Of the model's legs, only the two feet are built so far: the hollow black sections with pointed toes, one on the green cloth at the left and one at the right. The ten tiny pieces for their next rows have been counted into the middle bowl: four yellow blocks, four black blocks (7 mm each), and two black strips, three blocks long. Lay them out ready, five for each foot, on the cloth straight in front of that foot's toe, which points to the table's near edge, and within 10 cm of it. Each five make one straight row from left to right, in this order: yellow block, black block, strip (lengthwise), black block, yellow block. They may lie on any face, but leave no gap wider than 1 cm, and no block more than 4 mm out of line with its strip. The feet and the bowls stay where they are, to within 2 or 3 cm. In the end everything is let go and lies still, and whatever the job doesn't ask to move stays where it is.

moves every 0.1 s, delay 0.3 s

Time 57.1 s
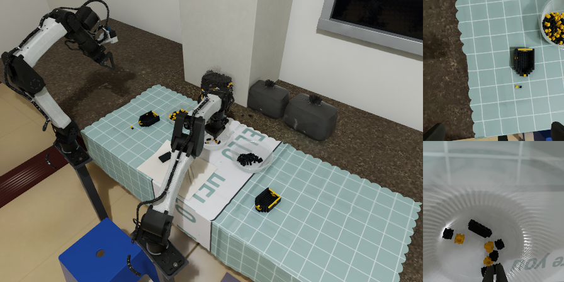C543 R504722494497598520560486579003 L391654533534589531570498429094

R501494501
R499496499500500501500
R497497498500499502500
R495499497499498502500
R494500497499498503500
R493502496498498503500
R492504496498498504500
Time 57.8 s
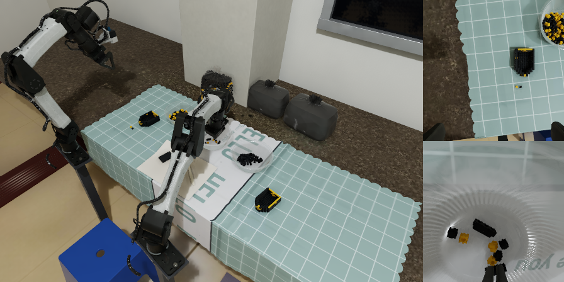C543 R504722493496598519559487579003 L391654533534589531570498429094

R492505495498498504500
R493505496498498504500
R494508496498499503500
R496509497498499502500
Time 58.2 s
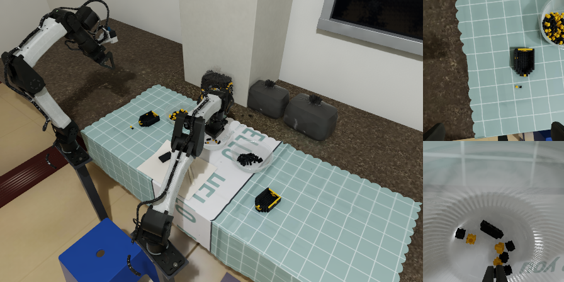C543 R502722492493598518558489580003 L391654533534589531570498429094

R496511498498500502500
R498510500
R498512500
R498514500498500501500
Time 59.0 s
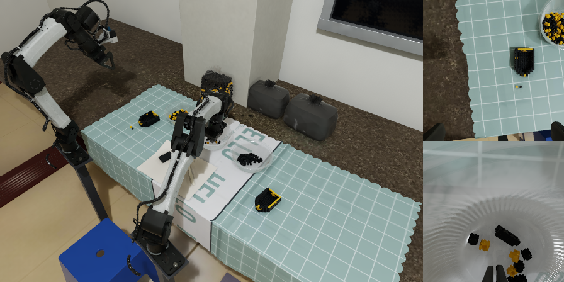C543 R501725490490599514558494581003 L391654533534589531570498429094

R500513503499500501500
R500514503
R499517502498500501500
R500500500500500500500
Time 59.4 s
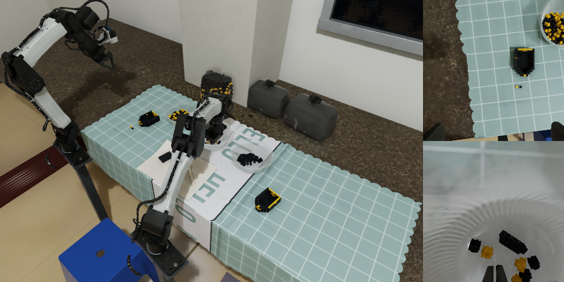C543 R500727489489599512558496581003 L391654533534589531570498429094

hold
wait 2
R500501500500500500530
R500501500500500500530
R499501498499500500517
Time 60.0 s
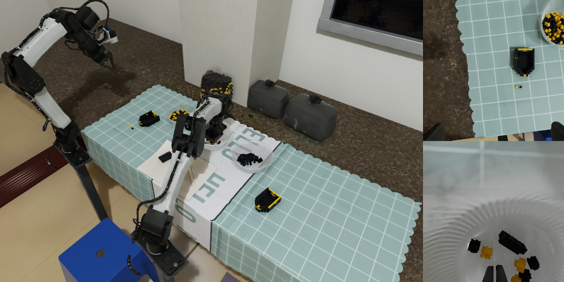C543 R500727490489599512558496581003 L391654533534589531570498429094

R498502497
R498502497
R498502497
R498502497
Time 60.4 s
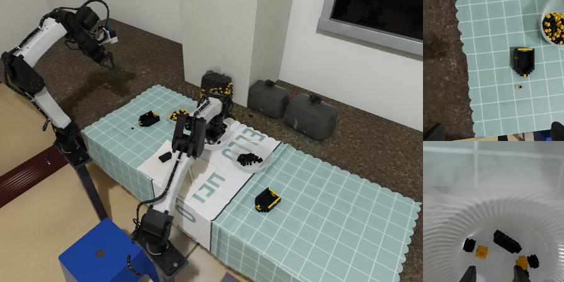C543 R501727490490599514558495581032 L391654533534589531570498429094

R498502497
R498502497
R498502497
R498502497
R498502497
R498502497
R498502497
R498502497
R498501497
R498502497
R498501497
R499492499501500500495
R500483501503500499495
R501470504505505498492
R502456508508510497494
R501454509508523499500
R499455509507535500500
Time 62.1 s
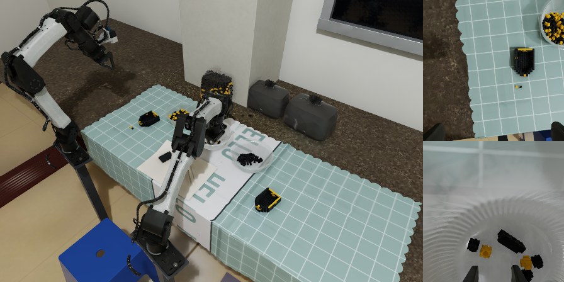C543 R501727489489599513558496581027 L391654533534589531570498429094

R498463509505544502500
R498472511503549503500
R497478513503551502500
R495479514502552502500
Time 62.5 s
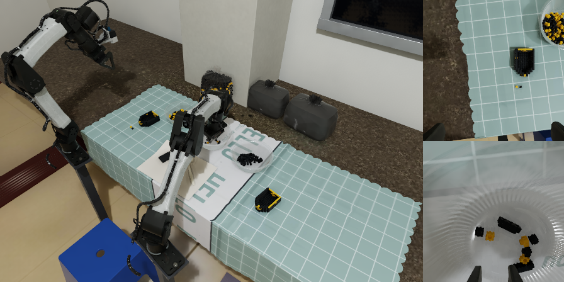C543 R500721488490598514573497568023 L391654533534589531570498429094

R494479513503552502500
R496477514503552501500
R497478513503553501500
R498478513503553500500
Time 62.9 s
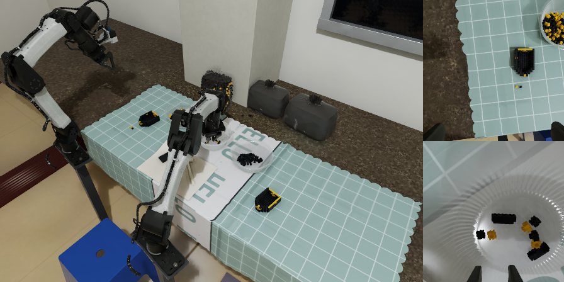C543 R498721487492599512596505528023 L391654533534589531570498429094

R497479512502553499500
R497481510502553499500
R498482514503552498500
R500484518505552498500
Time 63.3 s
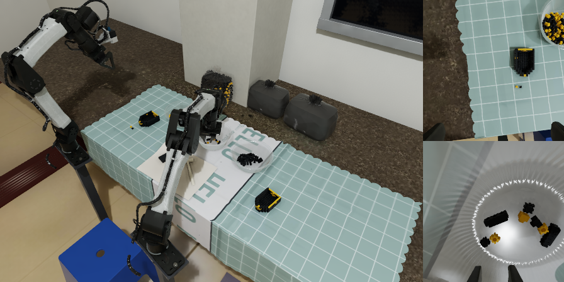C543 R496721486493599510598508480023 L391654533534589531570498429094

R503485522507549497500
R505487525509546496500
R508490526510540495500
R509493527510535494500
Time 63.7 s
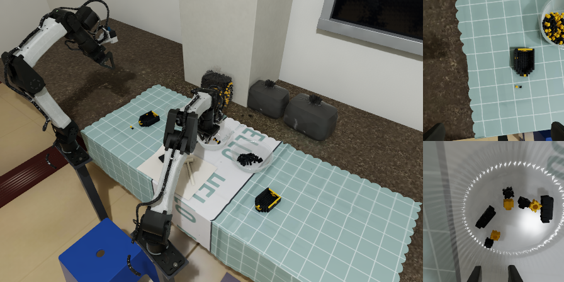C543 R494721486496600508577508437023 L391654533534589531570498429094

R511494528511529493500
R512495529511524492500
R510496527510516493500
R509496524509510493500
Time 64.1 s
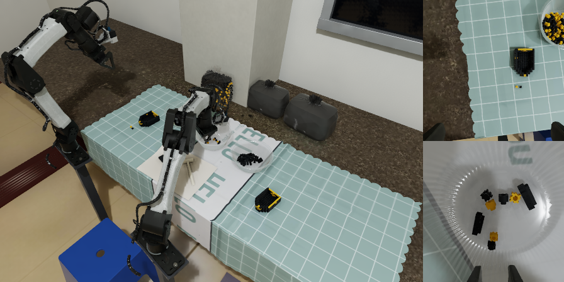C543 R493720488501600509550508414023 L391654533534589531570498429094

R507495522508506494500
R507494521508504494500
R506494521508503494500
R506494520508503494500
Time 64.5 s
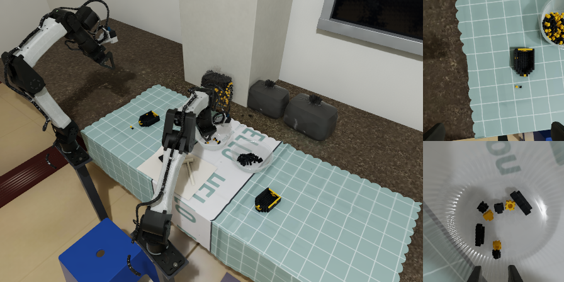C543 R495721489504599511538509408023 L391654533534589531570498429094

R506494520507503494500
R505494519507502494500
R505494518507502495500
R505494519507502495500
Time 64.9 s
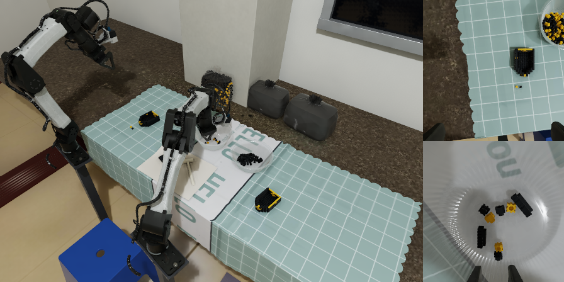C543 R495721490505599512536509407023 L391654533534589531570498429094

R505494518507502495500
R505494518506502495500
R505494518506502495500
R505494519507502495500
R504494517506502495500
R504495517506502495500
R504495517506502495500
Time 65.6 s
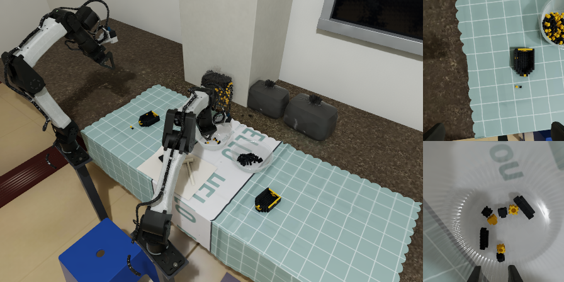C543 R495721491505599512536510407023 L391654533534589531570498429094

R504495517506502495500
R504495517506502495500
R504495517506502495500
R504495515506502495500
R504496512505501497500
R504497507503501498500
R504498504
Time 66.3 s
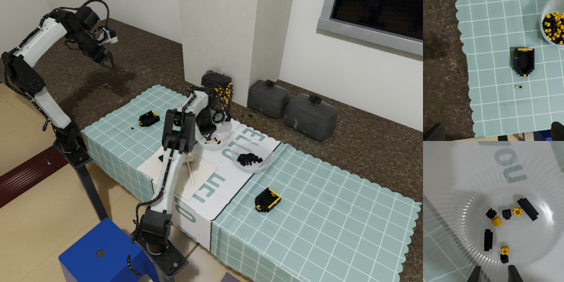C543 R495720492507599514536511407023 L391654533534589531570498429094

R504498504
R503498503
R503498503
R503499503
R503499503
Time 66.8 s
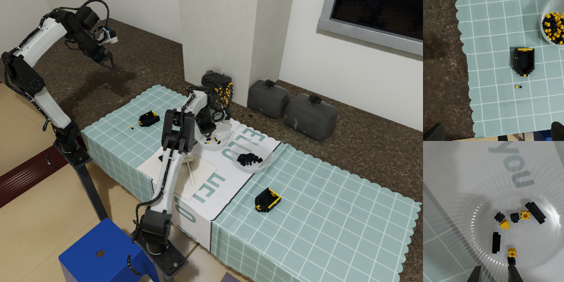C543 R496720494509598516535512407023 L391654533534589531570498429094

R505500505502501498500
R506502507503502498500
R508503509504502497500
R509504510504503497500
R509505509504503497500
R508506507503503497500
R507507505502502498500
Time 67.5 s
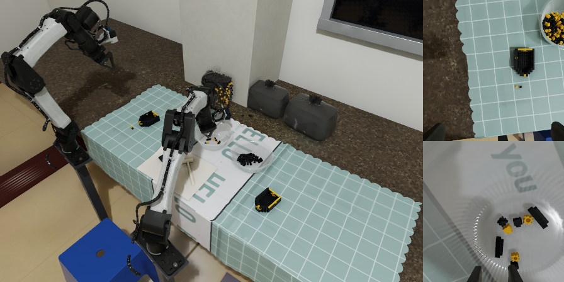C543 R496720495510598518534513407023 L391654533534589531570498429094

R505510502
R503513499498501499500
R502515497
R502517496497501501500
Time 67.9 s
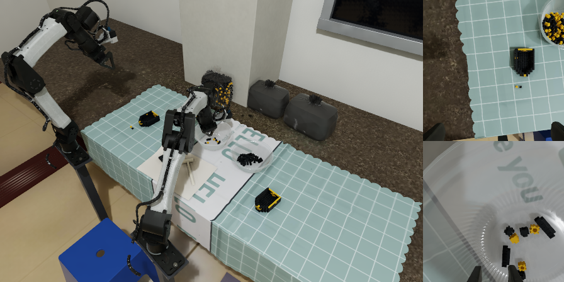C543 R498720497513597521533516407023 L391654533534589531570498429094

R501514496497500501500
R500514496497500501500
R500514496497500501500
R500513496497500501500
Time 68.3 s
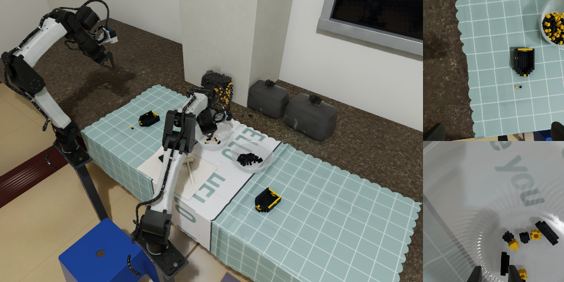C543 R498723497513597519533514407023 L391654533534589531570498429094

R500512496
R500512496497500501500
R500512496
R500514495497500501500
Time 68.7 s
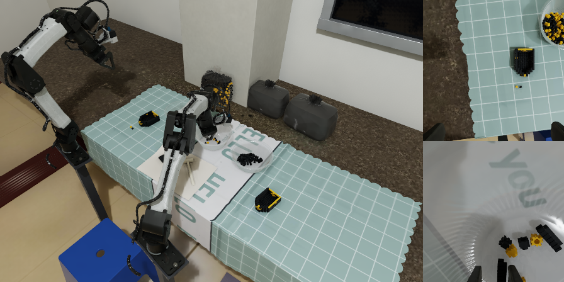C543 R498726497512598517532512406023 L391654533534589531570498429094

R500500500500500500500
hold
hold
hold
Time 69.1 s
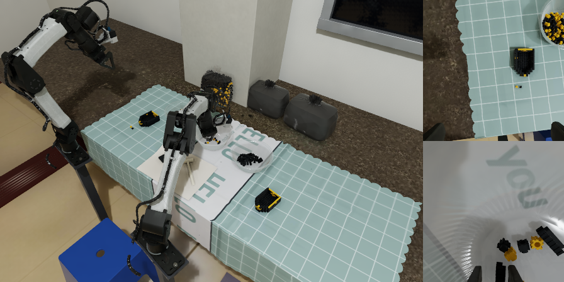C543 R498727496512598516532512406023 L391654533534589531570498429094

R500501500500500500478
R500500500500500500478
R500501500500500500492
hold
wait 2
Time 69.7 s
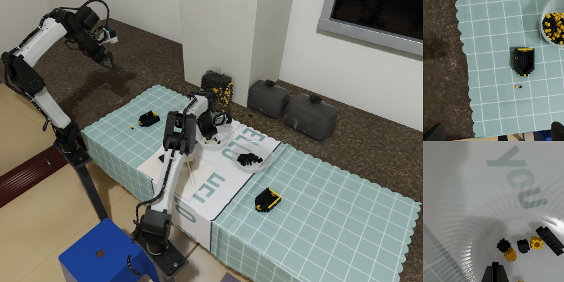C543 R498727496512598516532512406004 L391654533534589531570498429094

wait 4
R500491502502500500506
R501481503504500499500
R502459506508497497500
R503438509513494495500
R501418505515486492500
R500404500515479489500
R488414496512473488500
R476433493509471488500
R454463490503464488500
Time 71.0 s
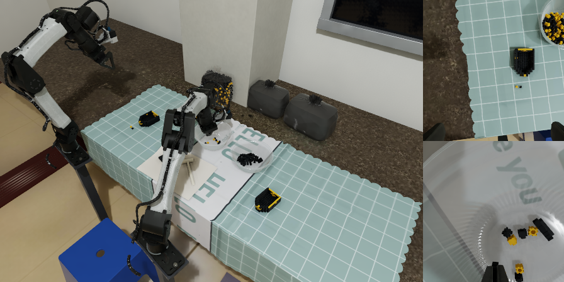C543 R498717497514596522537516409004 L391654533534589531570498429094

R440480491501458487500
R435488494501453487500
R437487496503451487500
R443485499505450489500
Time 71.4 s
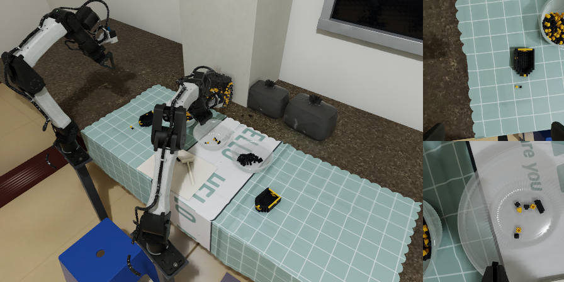C543 R489702493515594531562515423004 L391654533534589531570498429094

R445486500506450491500
R444489502506449493500
R442493503505448495500
R439496505503447498500
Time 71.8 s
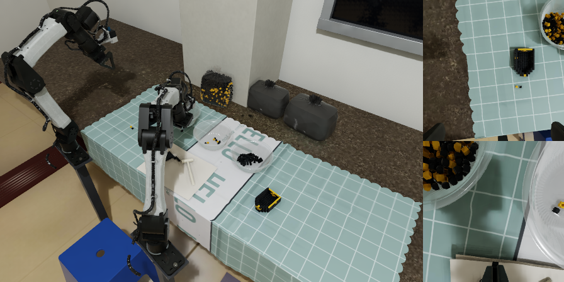C543 R468707490509595530592504460004 L391654533534589531570498429094

R437500506502447501500
R435509509499448503500
R433518510496449505500
R436517522500459505500
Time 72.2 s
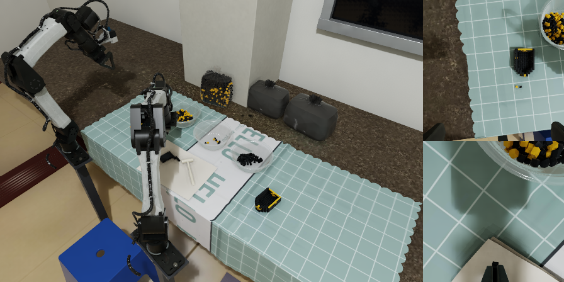C543 R450709490499595531600499507004 L391654533534589531570498429094

R441512532505469506500
R449503538510477507500
R454498539512481507500
R461499532511484507500
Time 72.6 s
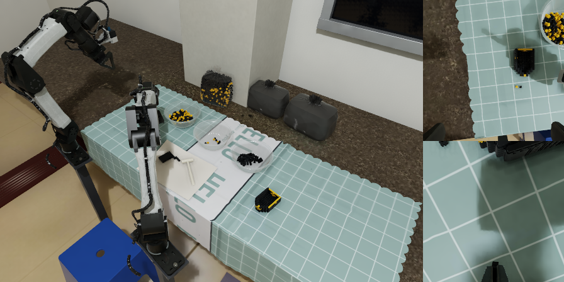C543 R431716498485595527587501549004 L391654533534589531570498429094

R463502526510485507500
R471506516507487507500
R476507513506488507500
R484500509505490506500
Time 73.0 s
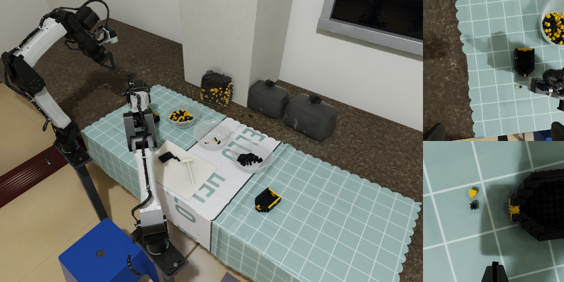C543 R418719510476591533579498562004 L391654533534589531570498429094

R488493509506492505500
R490488508506494505500
R491487508506495505500
R491488506505495505500
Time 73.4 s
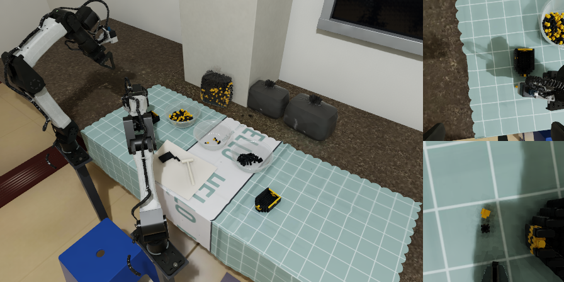C543 R413724512472590532574499567004 L391654533534589531570498429094

R492488505504495504500
R492489504504495504500
R493489504503495504500
R493489504503495504500
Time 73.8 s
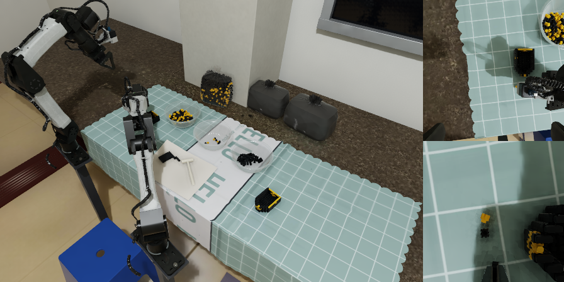C543 R412724513471590534574498568004 L391654533534589531570498429094

R493489504503496504500
R493492502502496504500
R494493501502496503500
R494494501502496503500
R494493501502496503500
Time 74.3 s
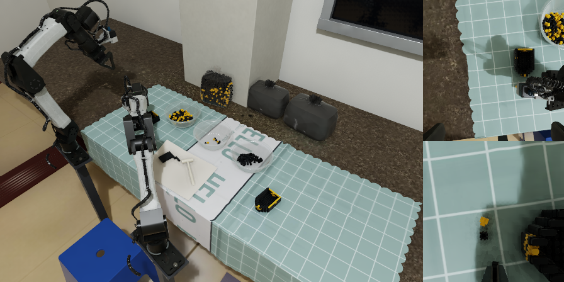C543 R412723514470589535573498568004 L391654533534589531570498429094

R494494501502496503500
R494494501502496503500
R494493501502496503500
R494494501502496503500
R494493501502496503500
R494494501502496503500
R494494501502496503500
R494493501502496503500
R494494501502496503500
R494494501502496503500
R494494501502496503500
R494494501502496503500
R494493501502496503500
R494494501502496503500
R495494501502497503500
R496494502502498502500
R497495501502498502500
R497495501501498502500
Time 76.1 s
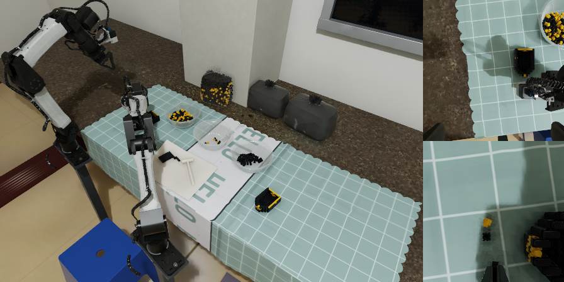C543 R411723514469589534572498569004 L391654533534589531570498429094

R494496501502496503500
R492496502503494504500
R490498503503492505500
R491499502503493504500
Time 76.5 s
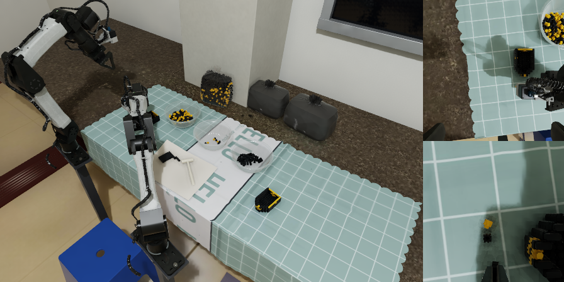C543 R411723514468588535572499569004 L391654533534589531570498429094

R494503501501495503500
R496506501501496502500
R497509500500497502500
R499511500499498501500
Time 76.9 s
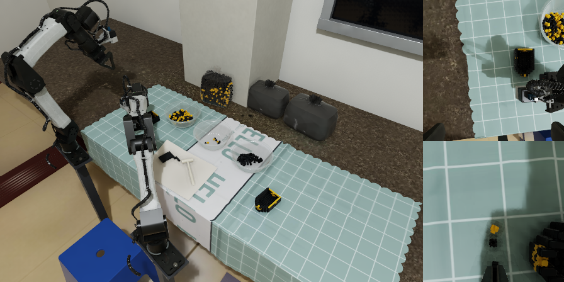C543 R409722514464587534569499573004 L391654533534589531570498429094

R501513499498500500500
R501514499
R502512499
R502512499498501500500
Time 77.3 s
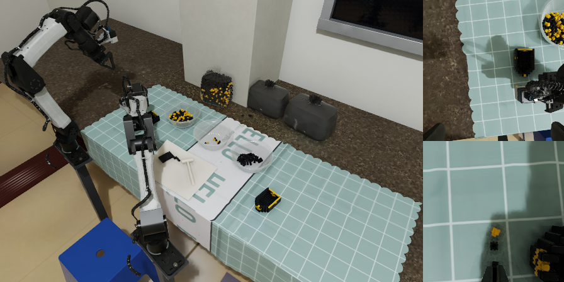C543 R409723514464587534568499574004 L391654533534589531570498429094

R502513499
R502514499497501499500
R503515498497501499500
R503516498497501499500
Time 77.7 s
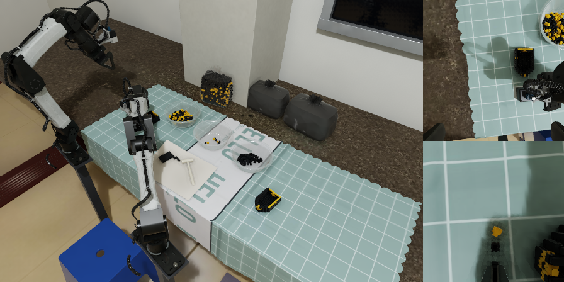C543 R409725514464587533568500574004 L391654533534589531570498429094

R500500500500500500500
hold
hold
hold
